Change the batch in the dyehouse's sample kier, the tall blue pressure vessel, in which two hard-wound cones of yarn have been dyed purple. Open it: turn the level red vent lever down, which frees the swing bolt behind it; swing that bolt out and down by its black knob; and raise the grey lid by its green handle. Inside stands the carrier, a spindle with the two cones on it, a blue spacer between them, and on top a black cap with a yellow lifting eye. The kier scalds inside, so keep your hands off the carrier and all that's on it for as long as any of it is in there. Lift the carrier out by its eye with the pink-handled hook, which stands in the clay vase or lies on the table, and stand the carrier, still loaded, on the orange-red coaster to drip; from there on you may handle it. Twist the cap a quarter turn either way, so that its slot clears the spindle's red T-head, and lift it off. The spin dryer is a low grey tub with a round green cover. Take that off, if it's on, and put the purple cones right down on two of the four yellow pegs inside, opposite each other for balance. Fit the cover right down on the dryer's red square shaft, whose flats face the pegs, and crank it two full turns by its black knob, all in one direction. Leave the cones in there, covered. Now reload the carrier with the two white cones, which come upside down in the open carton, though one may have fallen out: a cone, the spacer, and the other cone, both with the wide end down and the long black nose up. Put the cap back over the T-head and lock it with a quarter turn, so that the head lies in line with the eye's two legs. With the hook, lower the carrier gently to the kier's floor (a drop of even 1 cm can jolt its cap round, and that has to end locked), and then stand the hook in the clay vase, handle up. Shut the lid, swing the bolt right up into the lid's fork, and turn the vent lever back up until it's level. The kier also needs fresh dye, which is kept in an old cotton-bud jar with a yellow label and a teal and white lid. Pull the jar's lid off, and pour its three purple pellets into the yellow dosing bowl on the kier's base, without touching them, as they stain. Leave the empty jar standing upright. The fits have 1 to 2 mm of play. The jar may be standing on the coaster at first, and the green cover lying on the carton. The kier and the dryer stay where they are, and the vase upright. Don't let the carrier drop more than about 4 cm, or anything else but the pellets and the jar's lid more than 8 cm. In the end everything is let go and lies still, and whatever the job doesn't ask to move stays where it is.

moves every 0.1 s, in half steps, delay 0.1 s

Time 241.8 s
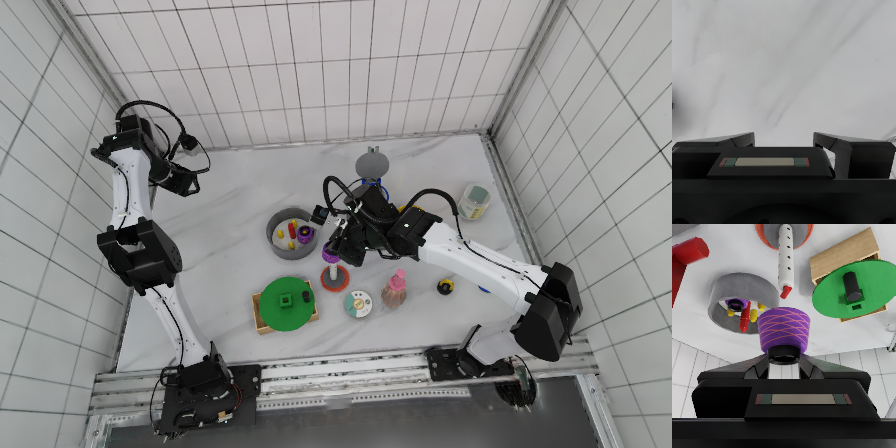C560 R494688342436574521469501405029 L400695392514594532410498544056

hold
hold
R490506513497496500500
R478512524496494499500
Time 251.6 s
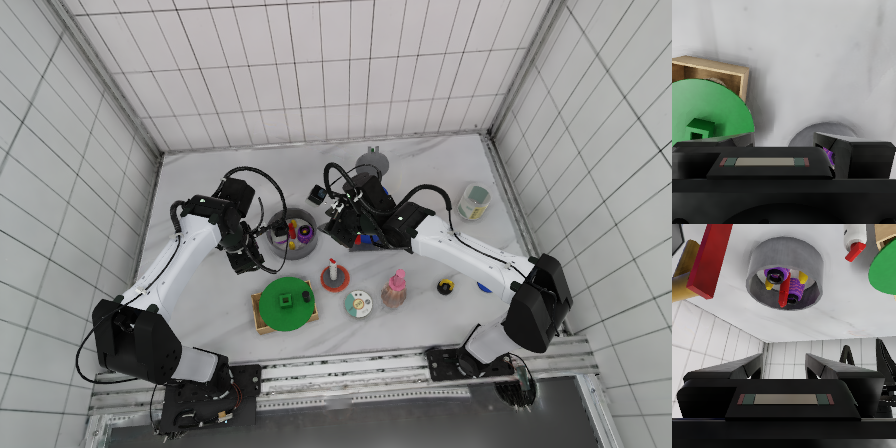C560 R493683356434562541456512411041 L450700337507599510458494591056

R618418466528544557500 L581520388486528517500
R616428465526542561500 L578520394488526514500
R601446469523534558500 L546526433494514508500
R582458473520528553500 L516534468498502507500
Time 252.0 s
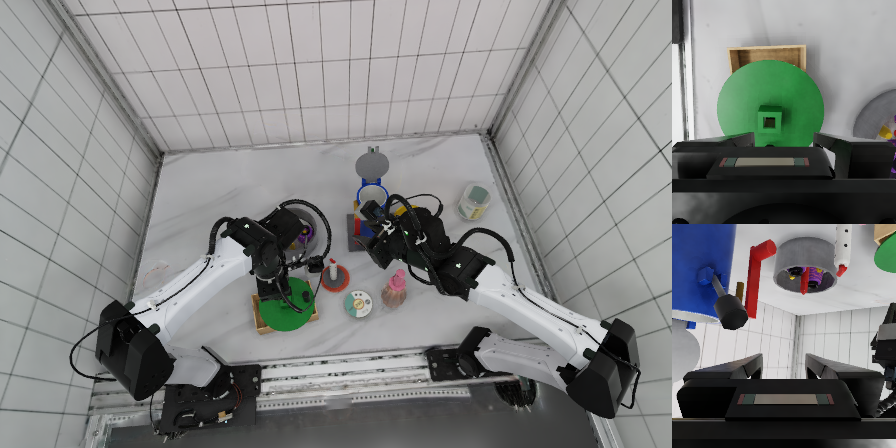C560 R514678347433543560437509423041 L467703320504600503480498598056

R550468485515518538500 L494528494501492504500
R530478493511512526500 L494516503503494503500
R513472504510508519500 L496506504503496503500
R507472507508506514500 L494504500
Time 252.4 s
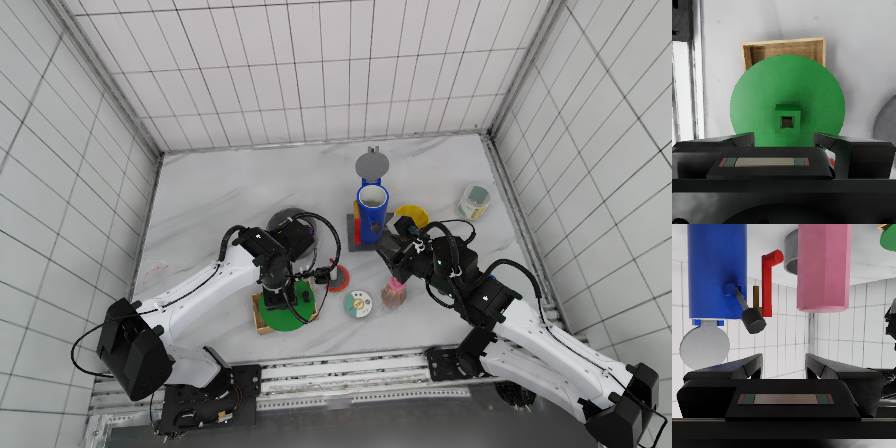C560 R523678342432531567431502428041 L468706317503600502480499598056

R504466510510506513500 L492504497
R501464510510506513500 L492504497
R501466510508504511500 L492504497
R500468508508504511500 L494504497
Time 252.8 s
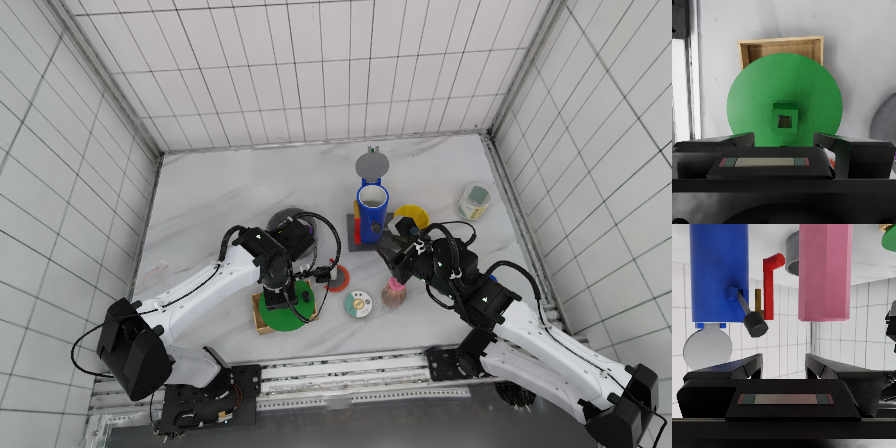C560 R523679342432530567430502429041 L468706318502600503480498598056

R501472507507502510500 L496502499
R501478504506502506500 L497502497
R500486503
R500490500
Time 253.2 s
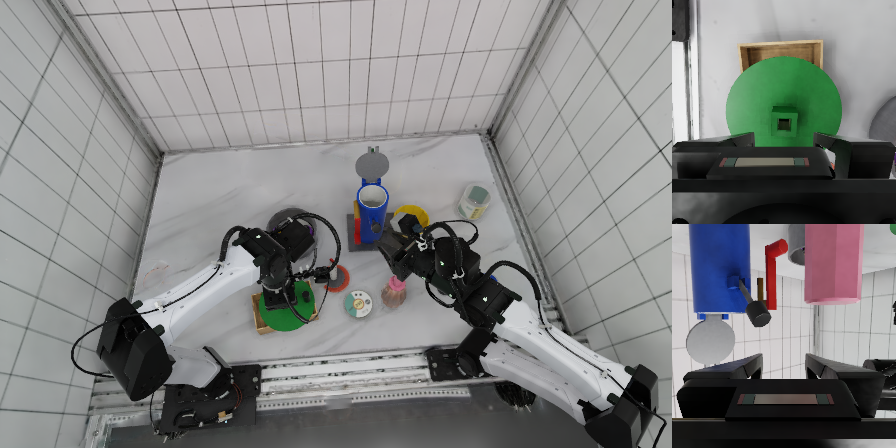C560 R523676344433526569429501430041 L468707318501600503479497598056

R499492499
R499494499
R499494499
R500494500
R500494500
R500494500
R499496499
hold
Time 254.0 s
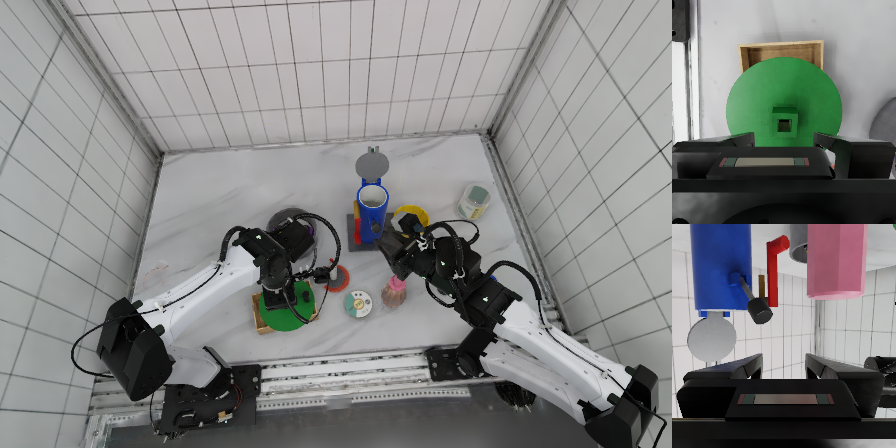C560 R523675344433525570428501430041 L467707318501600503479497598056

hold
hold
L506508506503502497500
L511518511504504496500
L513534513504504496500
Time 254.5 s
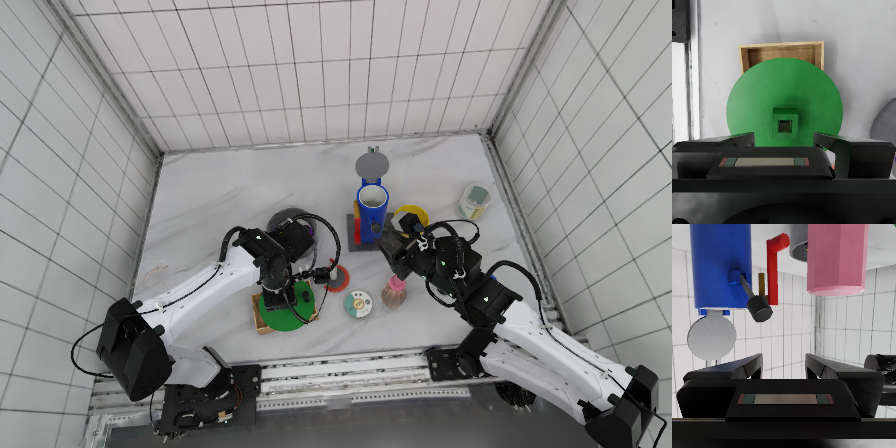C560 R523675344433525570428501430041 L467707317501600503479498598056

L513538513504504496500
L513540513504504496500
L513536513
L513532513
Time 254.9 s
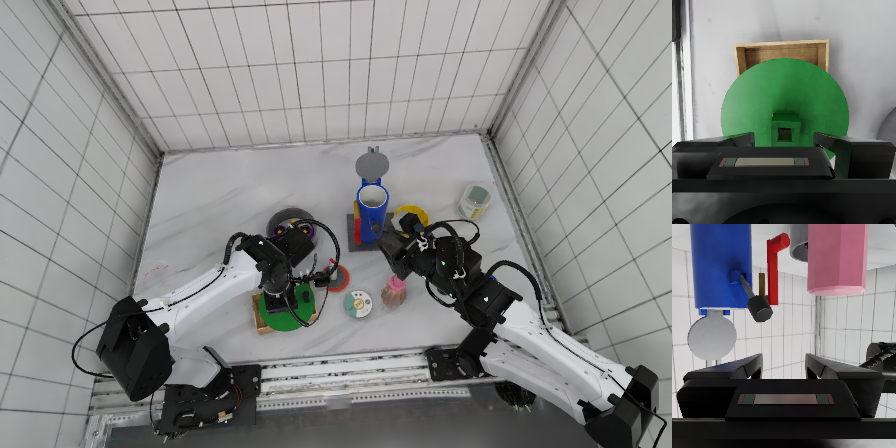C560 R523675344433525570428501430041 L467713317501600503479497598056

L513524513
L510520510500502500500
L504520504
L499522499497502503500
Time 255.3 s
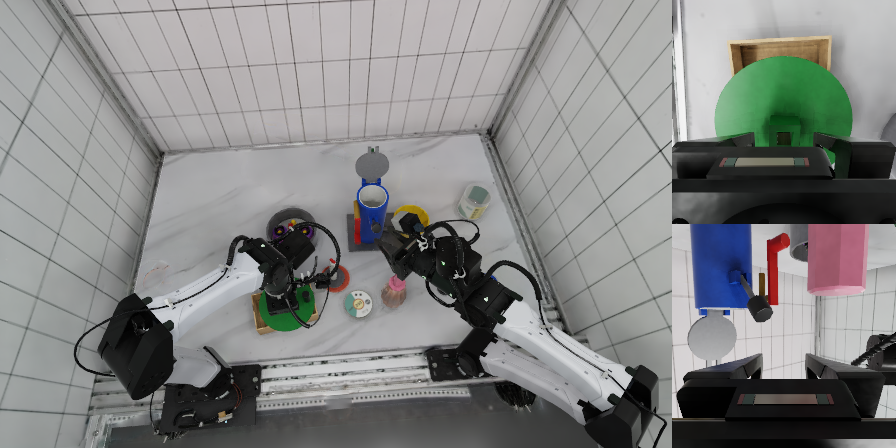C560 R523675344433525570428501430041 L468715318502600504479497598056

L496522496
L500516500
L503510503
L506506506
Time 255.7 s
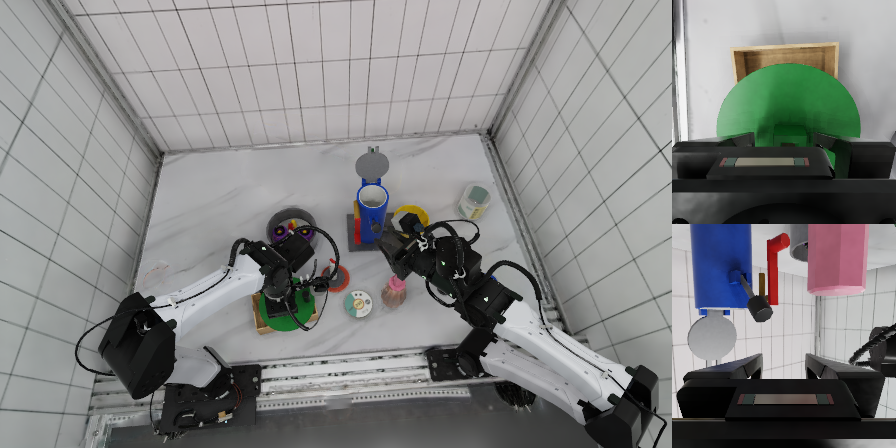C560 R523675344433525570428501430041 L466718316500600502479498598056

L506506506
L506506506
L504506507
L503506506
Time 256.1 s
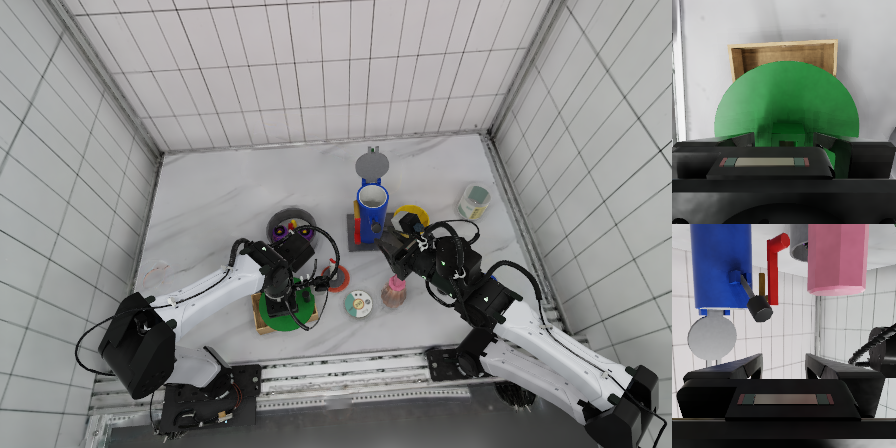C560 R523675344433525570428501430041 L467718317501600503479497598056

L503504503
hold
hold
hold
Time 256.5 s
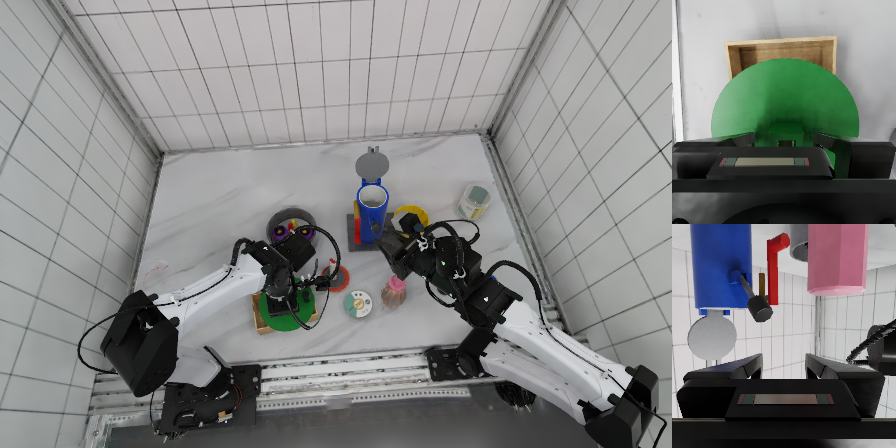C560 R523675344433525570428501430041 L467718317501600503479497598056

hold
hold
L500500500500500500467
L500498500500500500467
L500498500500500500482
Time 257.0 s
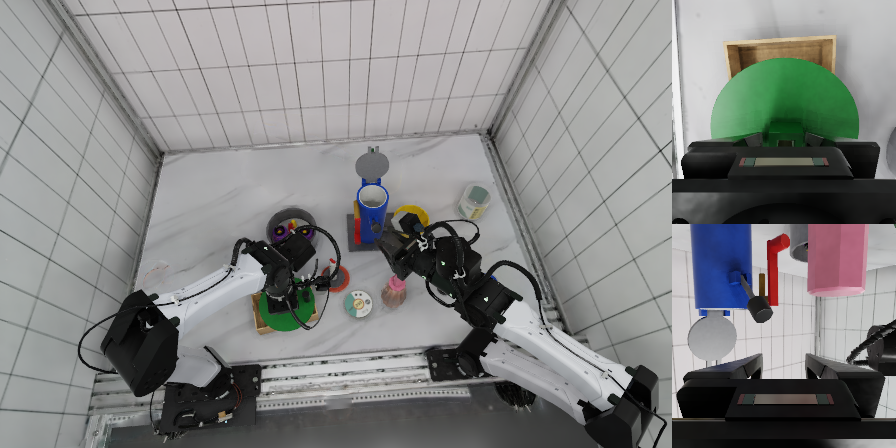C560 R523675344433525570428501430041 L467719317501600503480497598035

hold
hold
hold
L500498500500500500506
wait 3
L496480496499502501500
L490460490496502504500
L487436510494504503500
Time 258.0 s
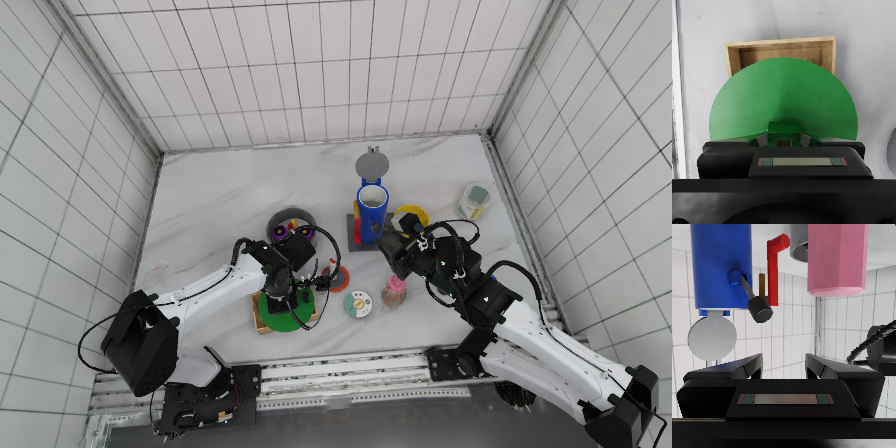C560 R523675344433525570428501430041 L467718317500600502480498598028

L485420531494506503500
L488422573496510501500
L489434600496516501500
L490452619494520503500
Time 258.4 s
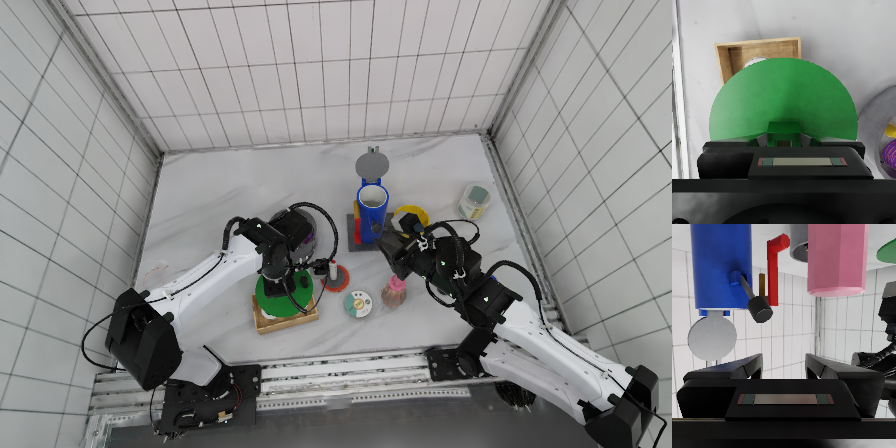C560 R523675344433525570428501430041 L467707323501600503482497598028

L491460623496522501500
L491472626496524501500
L490480627496524501500
L493494630497524500500
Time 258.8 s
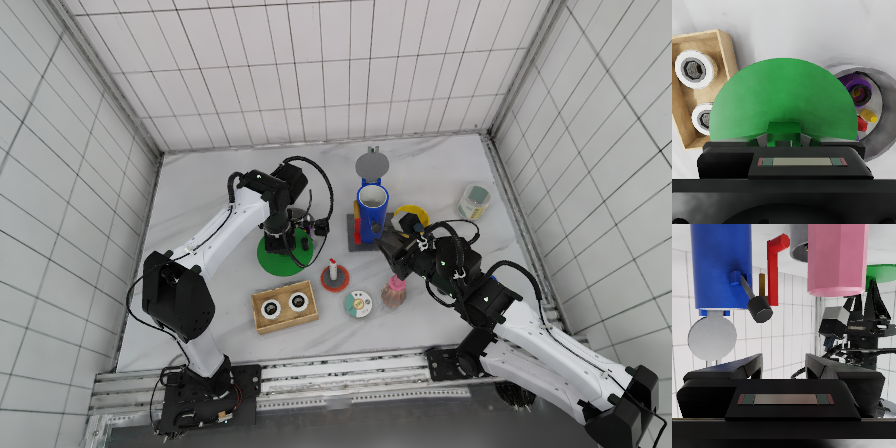C560 R523675344433525570428501430041 L467700346501600503488498599028

L495504633500522500500
L500526595501516499500
L505542557501512499500
L501538513499508501500
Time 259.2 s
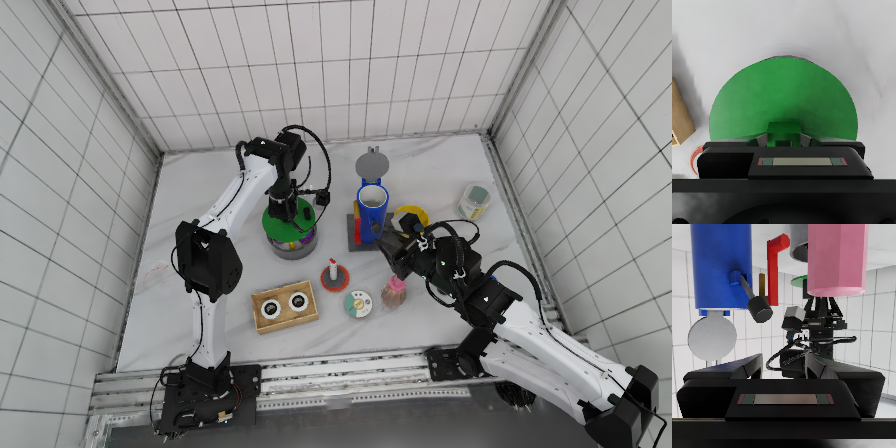C560 R523675344433525570428501430041 L467702370501600504497496600028

L501526504
L499518501
L499510501
L501500504
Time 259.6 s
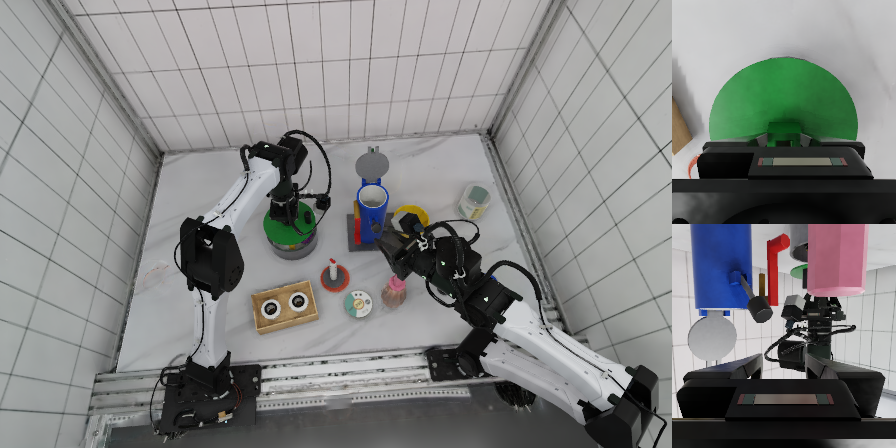C560 R523675344433525570428501430041 L467706371501600502500498600028

L500498503
hold
hold
hold
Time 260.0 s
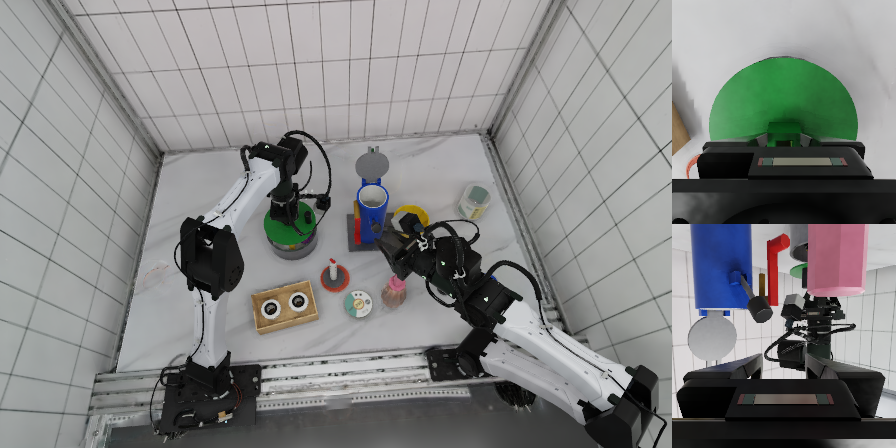C560 R523675344433525570428501430041 L467707371501600503500497600028

L499496501
L500494503
L500492500
L500492500
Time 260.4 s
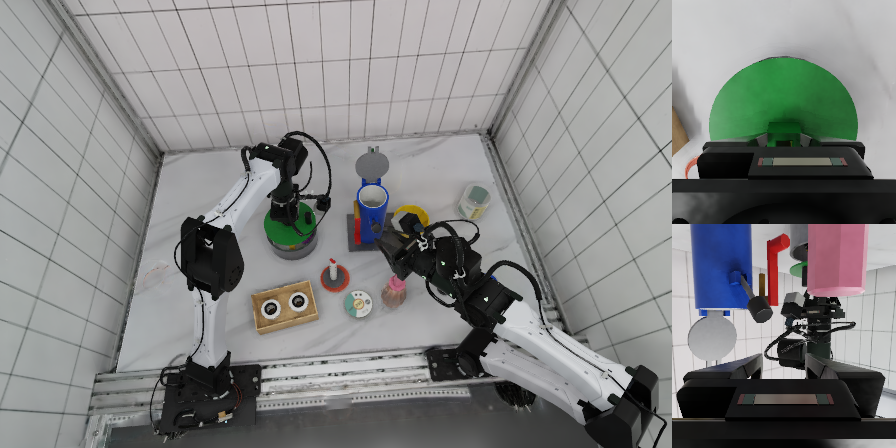C560 R523675344433525570428501430041 L467708371501600503500497600028

L500492500
L500494503
L500498506
L500506506
L501512507
L501518507503500497500
L500522506
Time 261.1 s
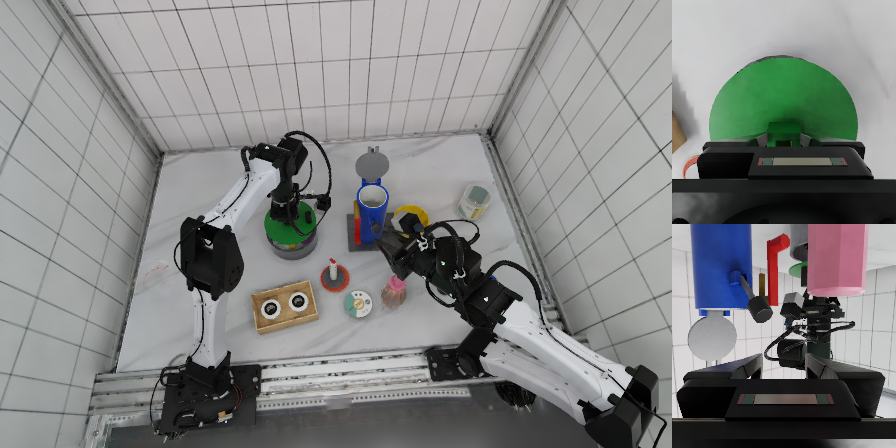C560 R523675344433525570428501430041 L467708372501600504500496600028

L501520504
L501514507
L501514507
L501516507
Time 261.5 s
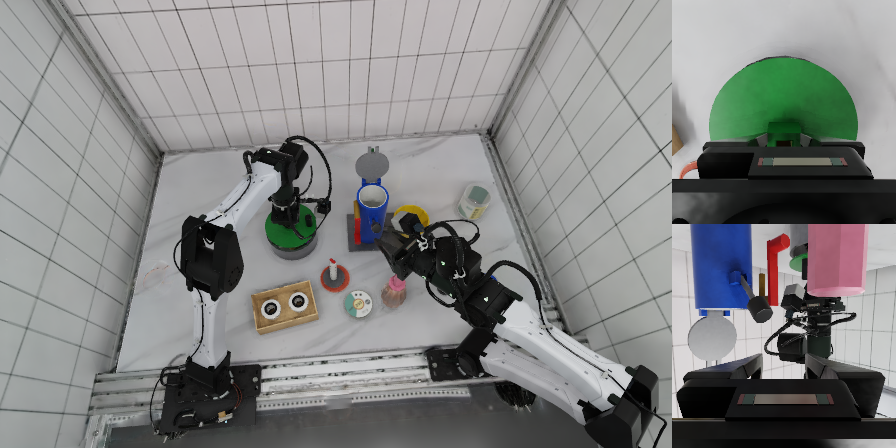C560 R523675344433525570428501430041 L467711371501600503501497600028

L501514507
L501514504
L500514503500498497500
L499518501
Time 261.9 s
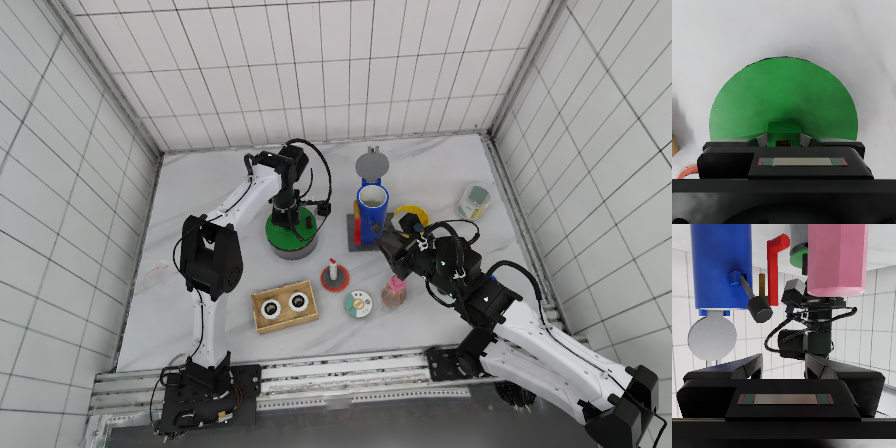C560 R523675344433525570428501430041 L467714371501600503501497600028

L500516503499498499500
L500516500
L501512501
L499510501
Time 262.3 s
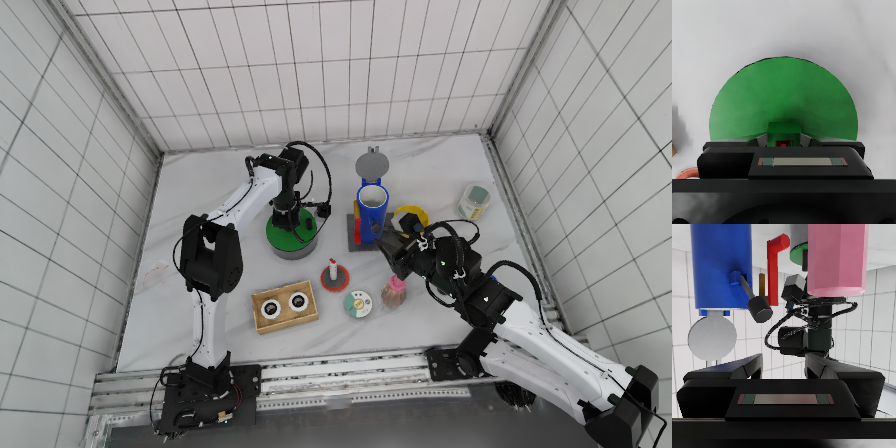C560 R523675344433525570428501430041 L467716371501600504501496600028

L500508503
L500508500
L500508500
L500508500
L500508500
L499508499
L499506499
L500500500500500500500
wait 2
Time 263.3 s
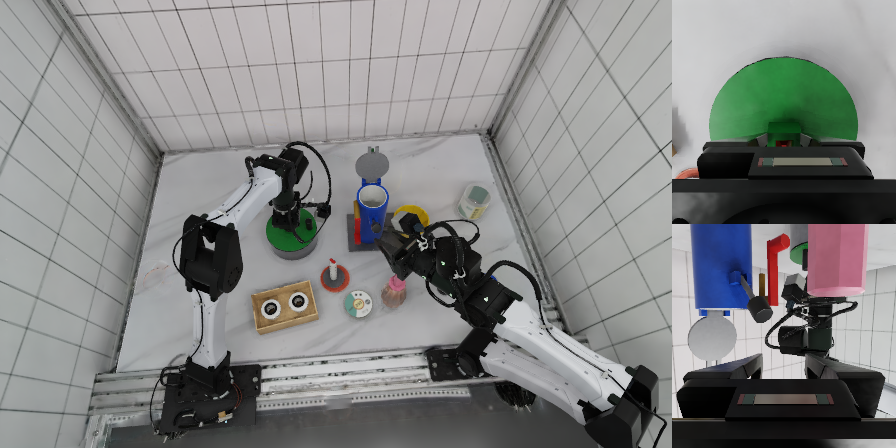C560 R523675344433525570428501430041 L467716371501600504501496600028

hold
L500500500500500500523
L500500500500500500523
L500500500500500500514
hold
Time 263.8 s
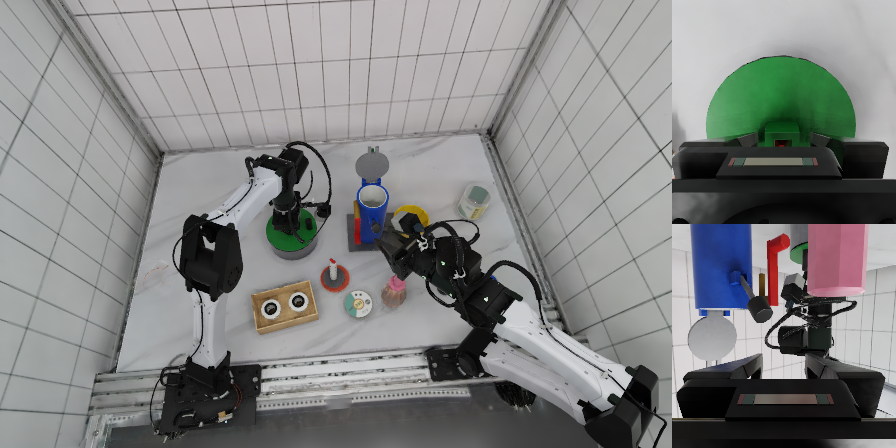C560 R523675344433525570428501430041 L467716371501600504501496600050

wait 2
L497486491496500501500
L496474484493500501500
L506448483493498496500
L519424488493496487500
L554408498499490465500
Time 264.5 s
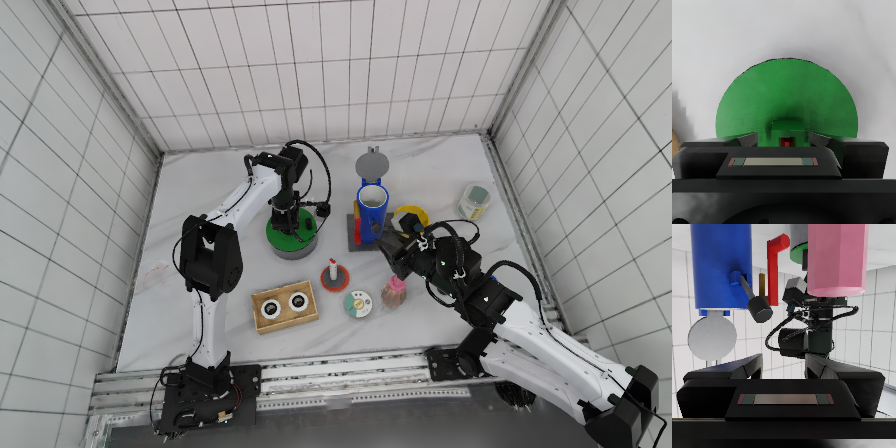C560 R523675344433525570428501430041 L467713370501600502501498600050

L582402501499486445500
L582446498499486450500
L571478498501490460500
L550496496499492476491
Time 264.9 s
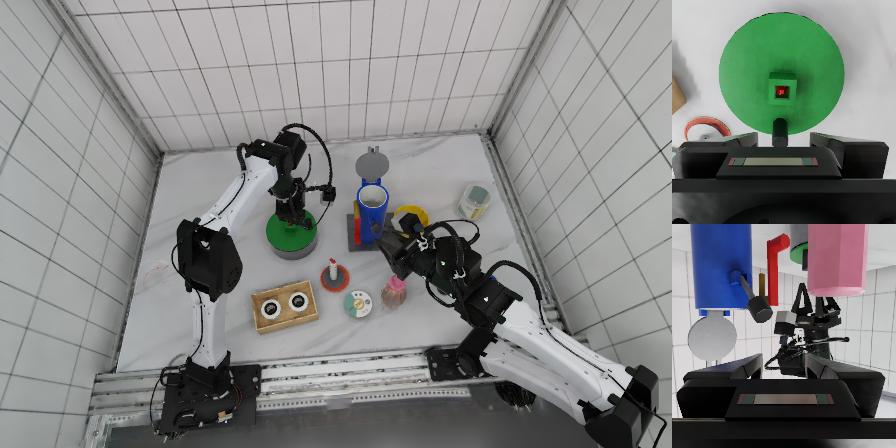C560 R523675344433525570428501430041 L476703371520598504495497600050

L535502496499496484491
L525494500500498489494
L521494499500500492500
L520494497502500493500
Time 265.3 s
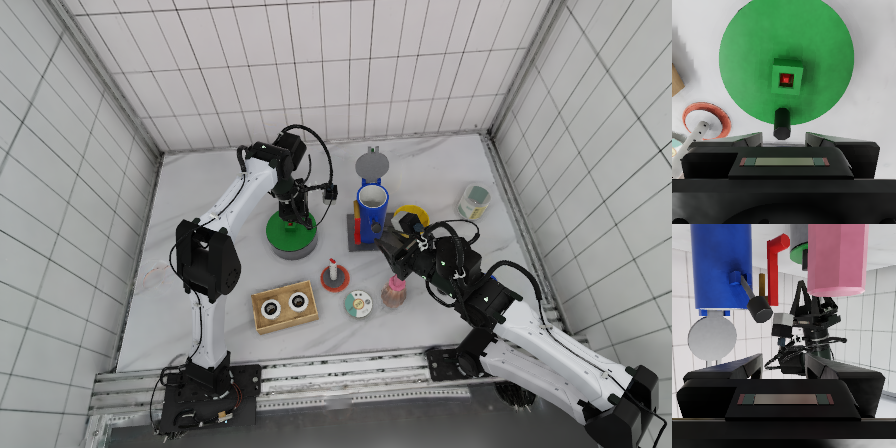C560 R523675344433525570428501430041 L478703371525597503492499600041

L517494497502500493500
L517494497502500493500
L516492499
L513490499
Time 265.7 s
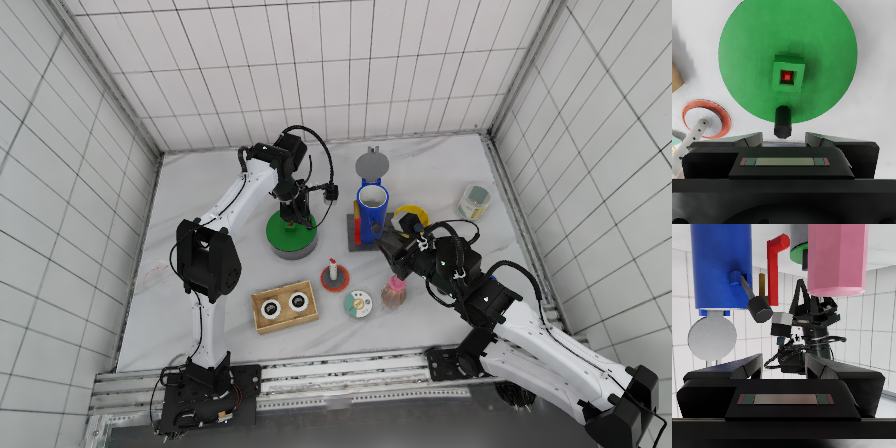C560 R523675344433525570428501430041 L479704371527596503492499600041

L507492499
L501494499
hold
hold
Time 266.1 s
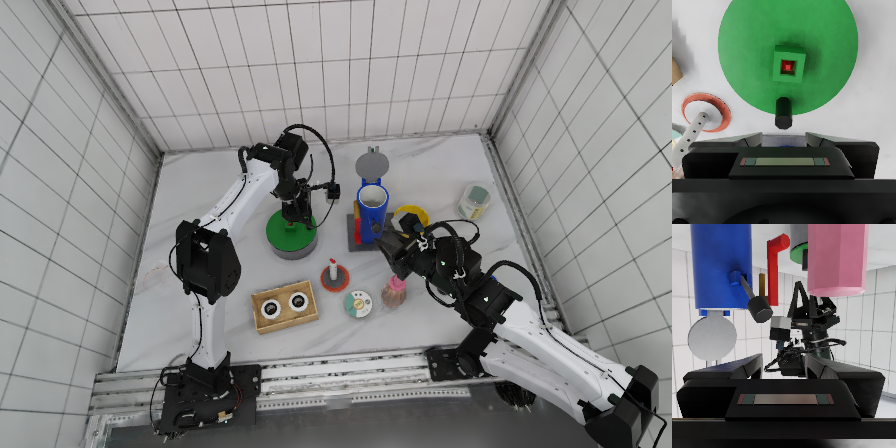C560 R523675344433525570428501430041 L481702371529596504492498600041

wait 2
L499506504
L500510508503500500500
L501522510
L501532510
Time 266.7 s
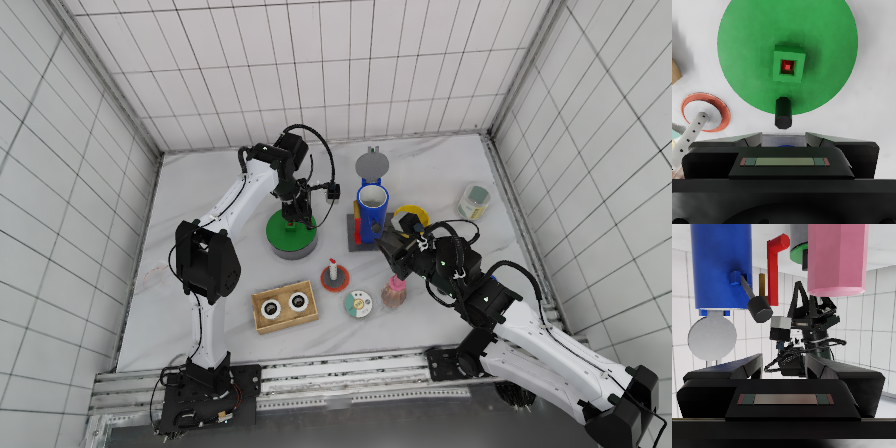C560 R523675344433525570428501430041 L481703371529596505492498600041

L501526510
L501522510
L501522507
L499524504
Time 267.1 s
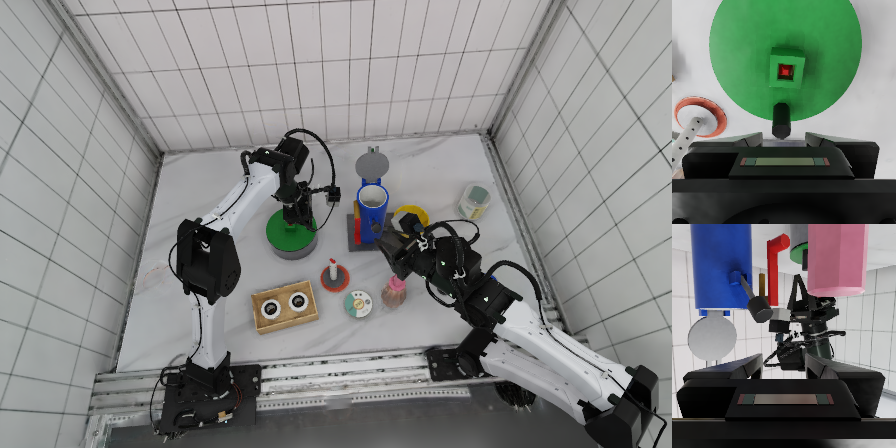C560 R523675344433525570428501430041 L481707371529596505492497600041

L499522504
L499514504
L499512501501500501500
L496510499499500501500
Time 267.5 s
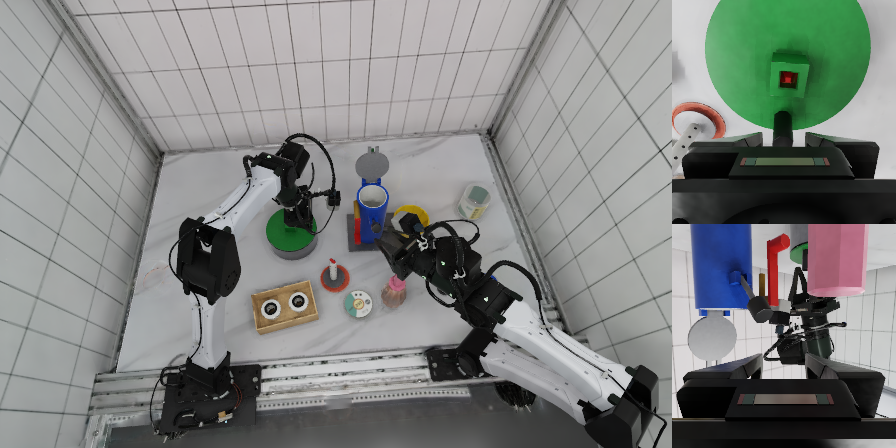C560 R523675344433525570428501430041 L481710371529596504492498600041

L497506500
L497504500
L497504500
L497504500
hold
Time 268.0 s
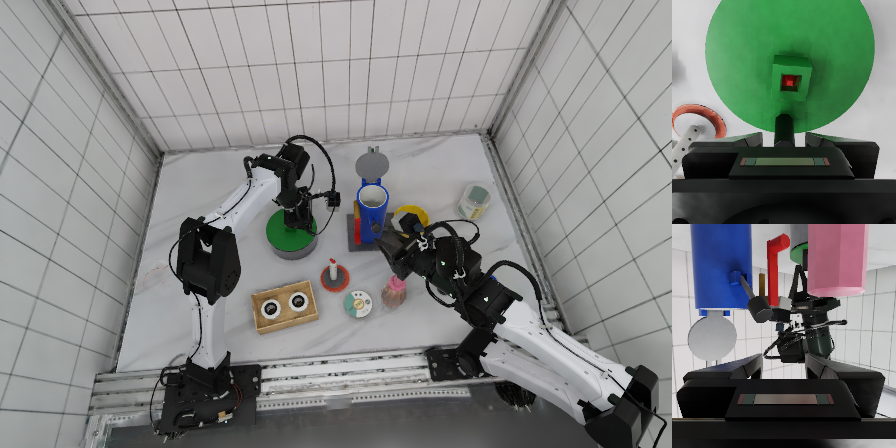C560 R523675344433525570428501430041 L481711371528596504492498600041

hold
hold
L499502501500500500473
L499502501500500500473
L500502500500500500486
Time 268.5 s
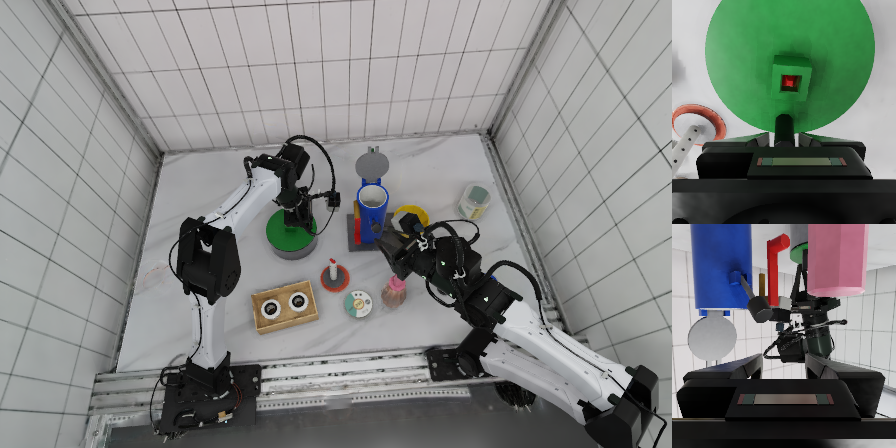C560 R523675344433525570428501430041 L481711371528596504492498600024

hold
hold
hold
L500502500500500500506
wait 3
L493504507497500503500
L484506513493502504500
L478506532493502504500
L470506552493502504500
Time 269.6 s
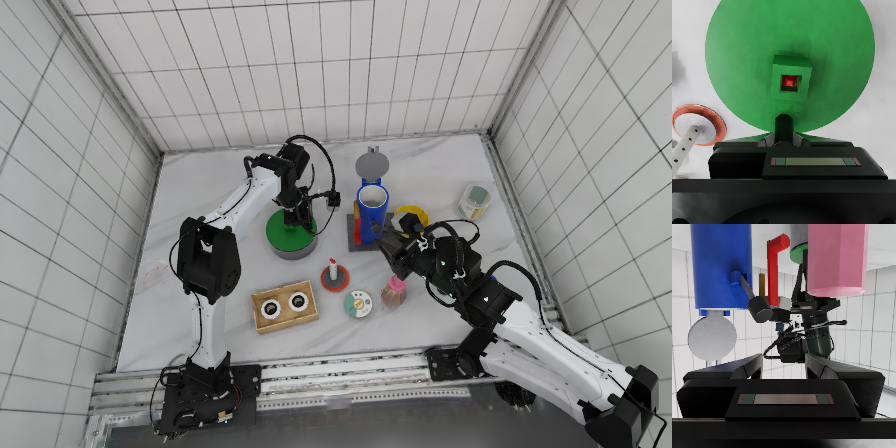C560 R523675344433525570428501430041 L481711371528596504492499600018

L452508560494502503500
L438508557496502501500
L427506543499504501500
L425506531
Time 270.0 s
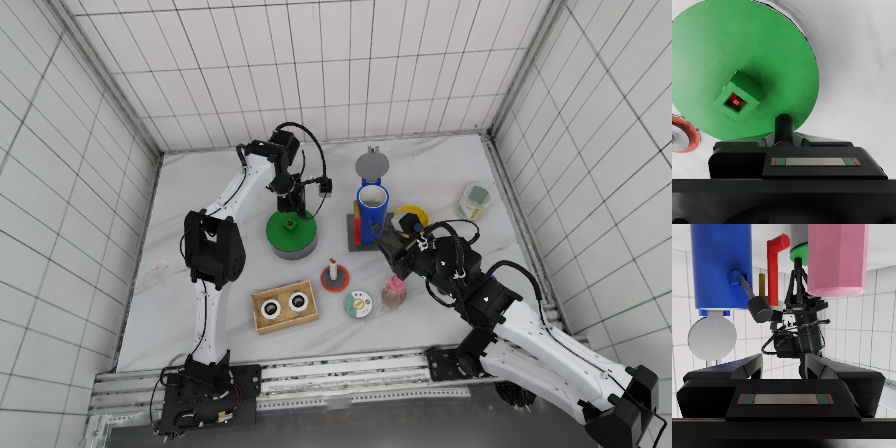C560 R523675344433525570428501430041 L474711382528596505491498600018

L425504515503506500500
L426504505506506497500
L431504483507504499500
L431504472507504502500
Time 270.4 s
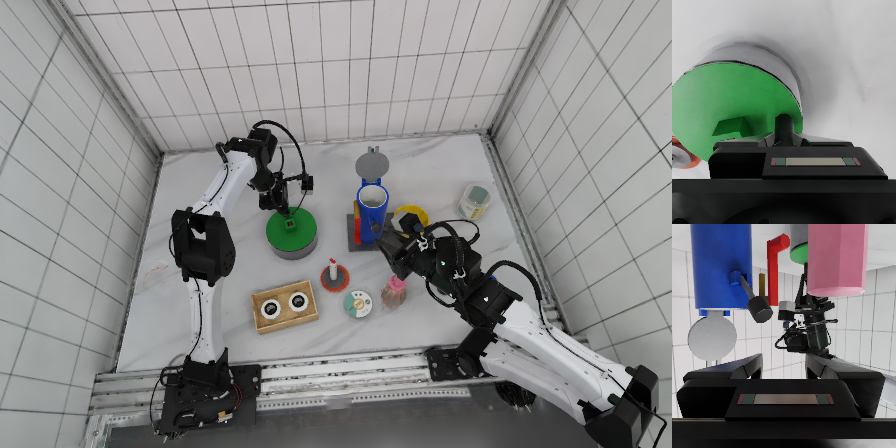C560 R523675344433525570428501430041 L462711383529596504490499600018

L445504455507504502500
L458504449506504503500
L481504438504502504500
L502504434504502504500
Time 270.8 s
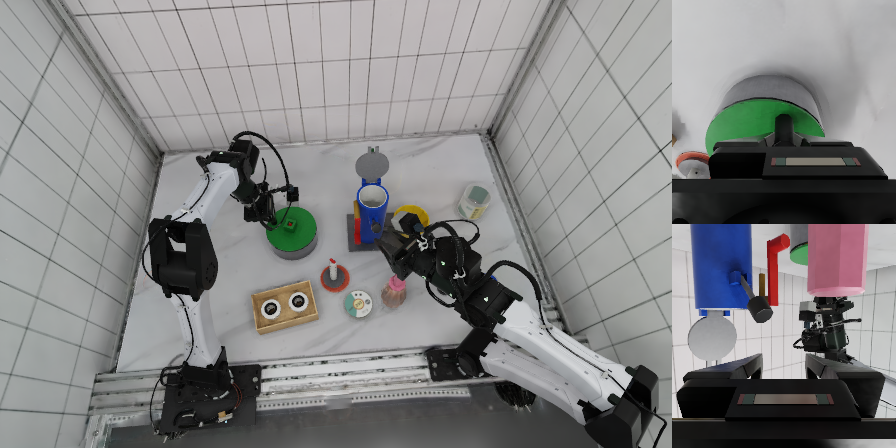C560 R523675344433525570428501430041 L455711374530595505491498600018

L521504435
L532504438501498507500
L547502454500496508500
L554504464500494508500
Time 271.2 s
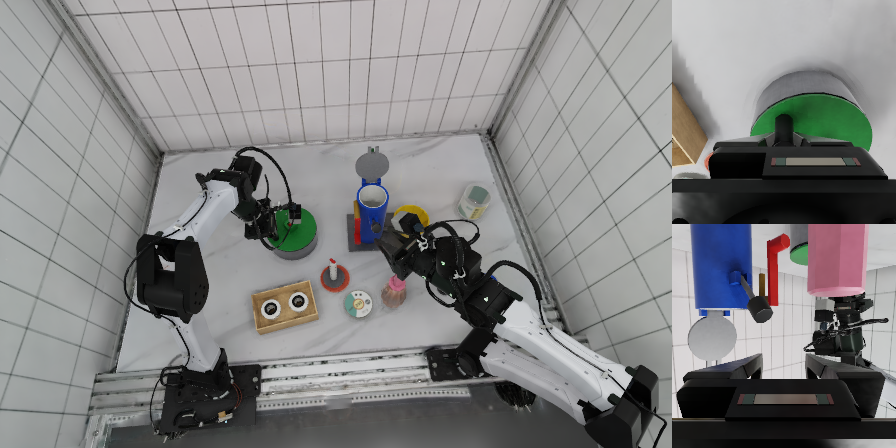C560 R523675344433525570428501430041 L459711361530595505493497600018

L564502488498494507500
L569500505500494506500
L565502518496494507500
L562504526491494508500
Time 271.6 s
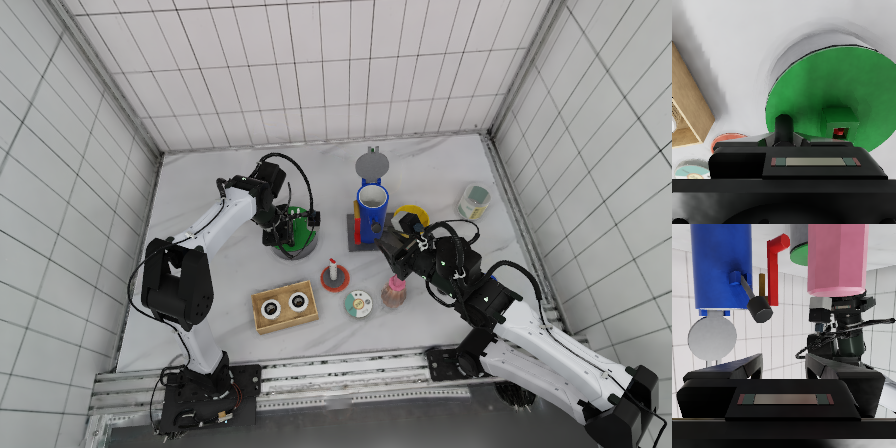C560 R523675344433525570428501430041 L470711358529596505494496600018

L548506540490494507500
L537506550490496507500
L515506561490496507500
L498506569491498506500
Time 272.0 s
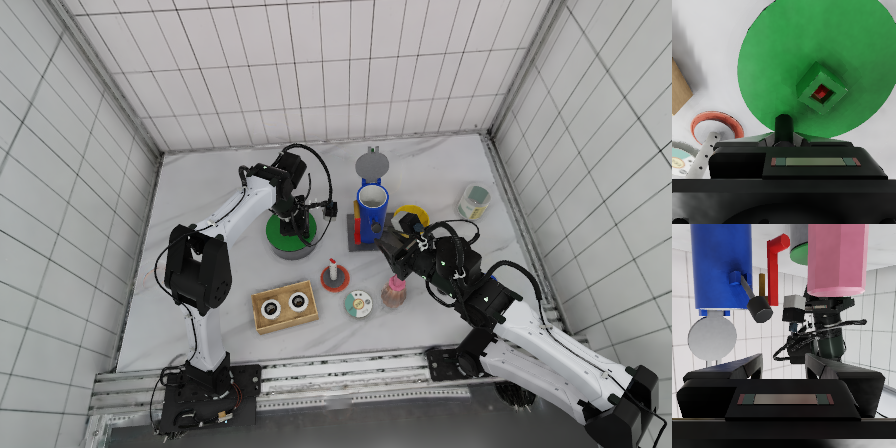C560 R523675344433525570428501430041 L479711366528596503493498600018

L479506570493500504500
L465504567494500503500
L448504559496502501500
L438504551
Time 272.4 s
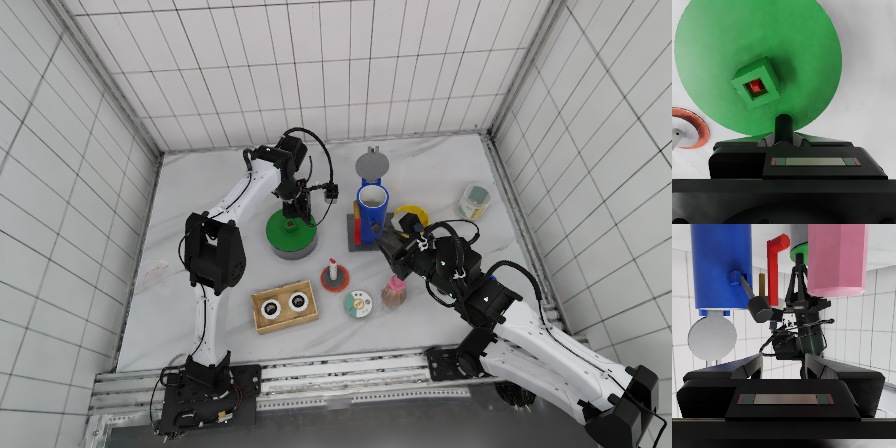C560 R523675344433525570428501430041 L478711379527596505491498600018

L429504530496506499500
L423504516497506497500
L424504502503506497500
L425504498507506499500
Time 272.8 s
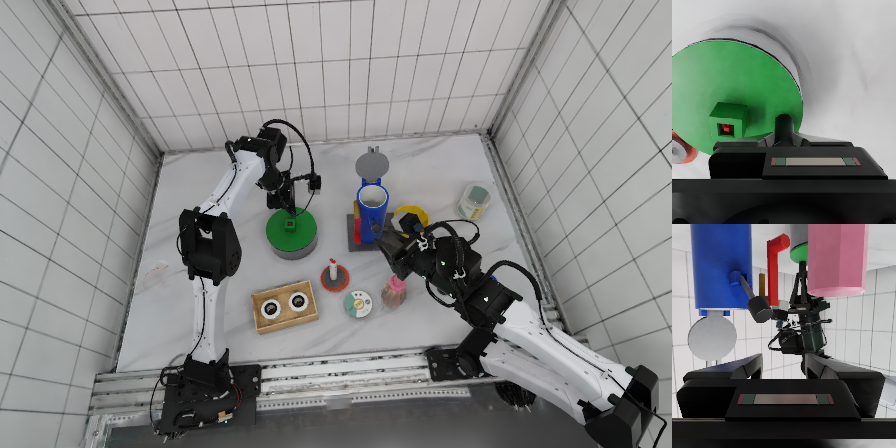C560 R523675344433525570428501430041 L468711384527596504491499600018

L431504481508506500500
L438504468507504502500
L450502454508504503500
L463504444506502503500
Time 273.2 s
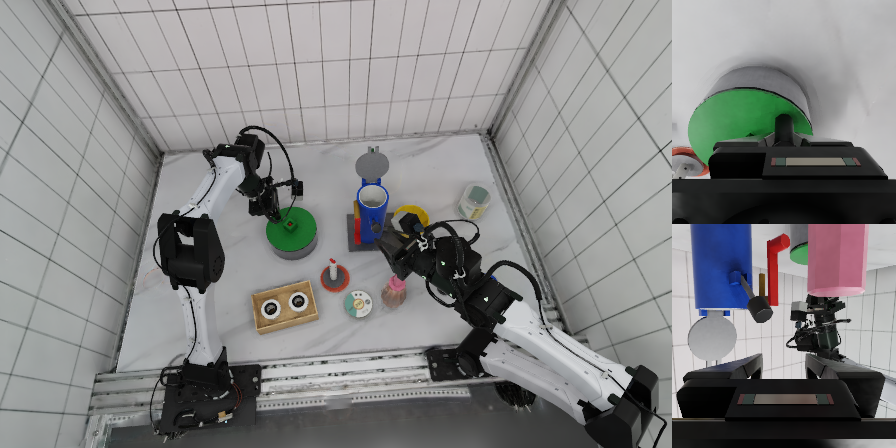C560 R523675344433525570428501430041 L457711378530595504490498600018

L488502439504502504500
L508504436
L510502459
L522502462501498507500
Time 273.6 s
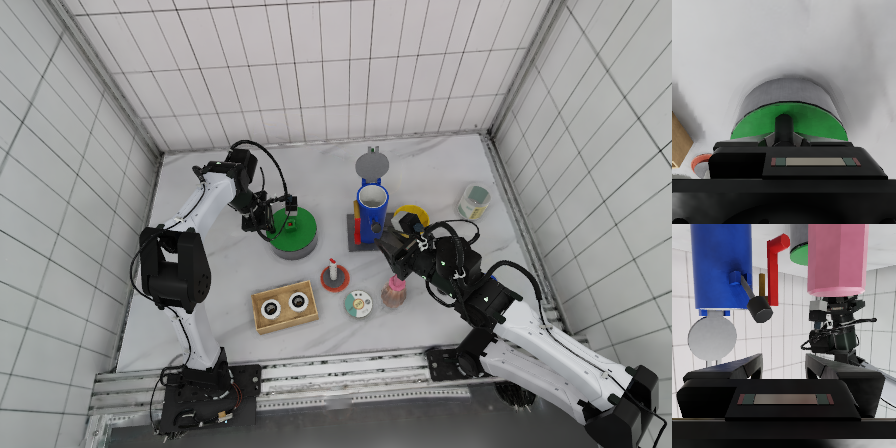C560 R523675344433525570428501430041 L455711367530595505492497600018

L530502459501496507500
L549504458498496507500
L563504464498496507500
L569502491499496504500
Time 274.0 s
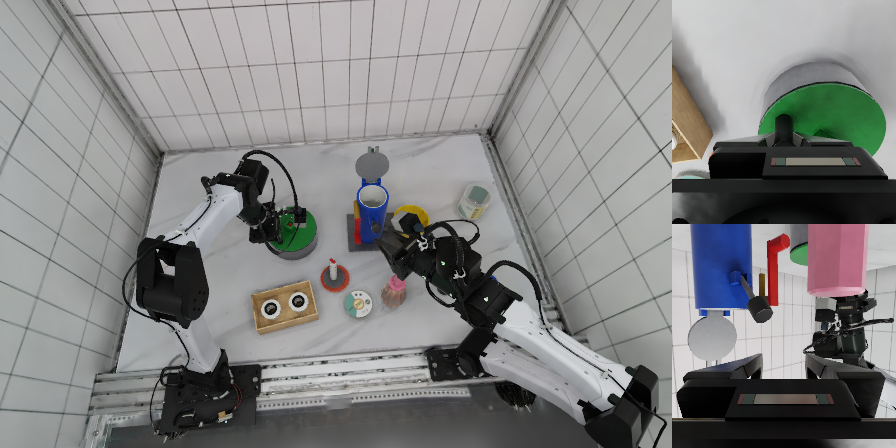C560 R523675344433525570428501430041 L462711359529595505493497600018

L572500511499494504500
L545500515499492504500
L542502523494494506500
L538504522490494507500
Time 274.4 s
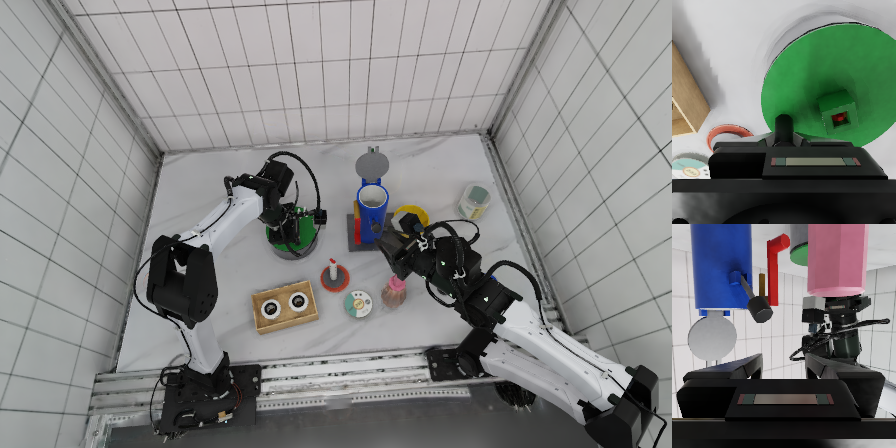C560 R523675344433525570428501430041 L473711359529595506493496600018

L539504543490498507500
L535506550491498506500
L518506538491498506500
L501506533494498506500
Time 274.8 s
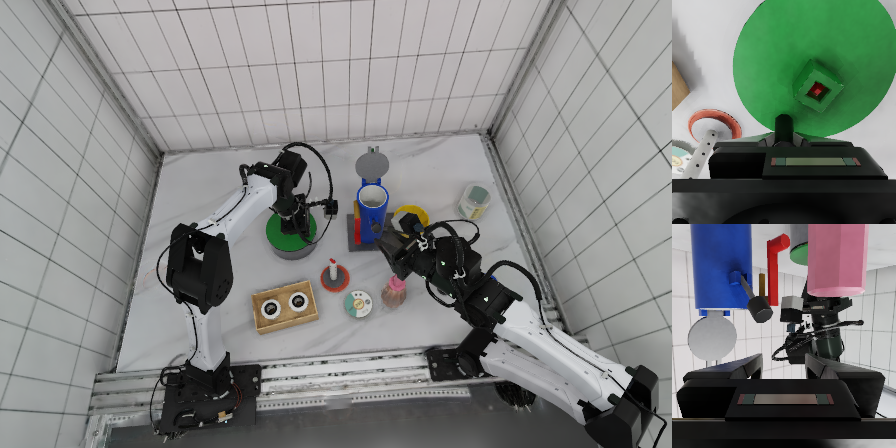C560 R523675344433525570428501430041 L480711366529596504493498600018

L494504528
L491504531497500503500
L491504531
L490504530501500501500
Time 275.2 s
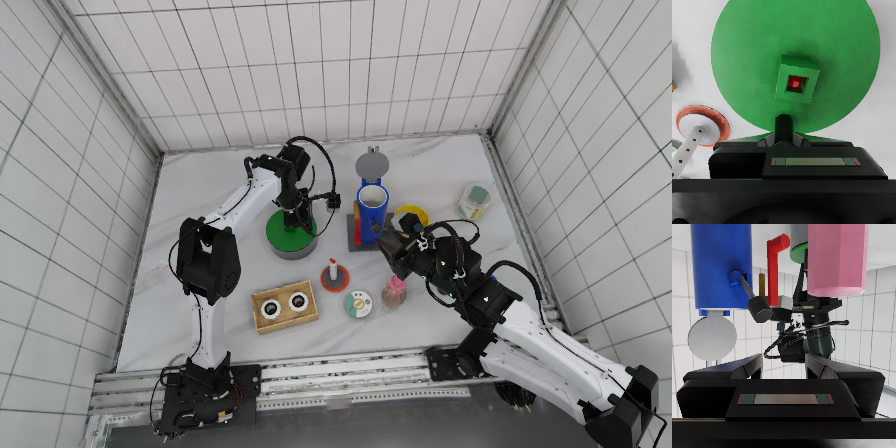C560 R523675344433525570428501430041 L481711370528596503492499600018

L490504527
L488504525
L490504524
L491504523
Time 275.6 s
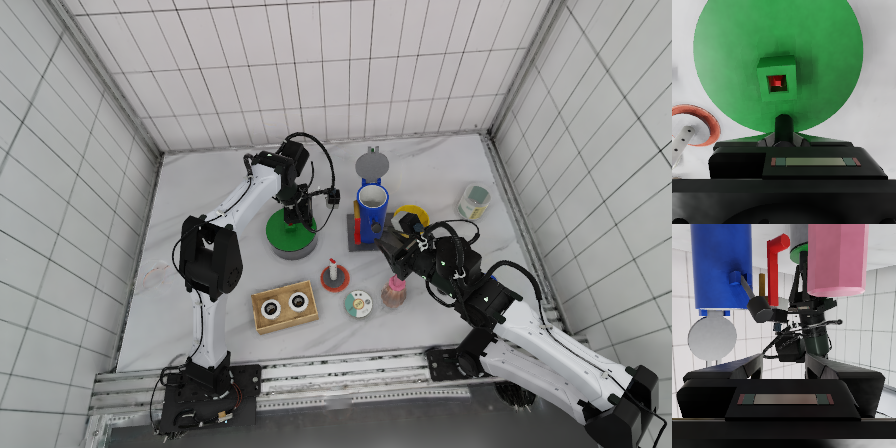C560 R523675344433525570428501430041 L480711373528596504492498600018

L493504521500500500500
L494506517
L496506513
L496506513
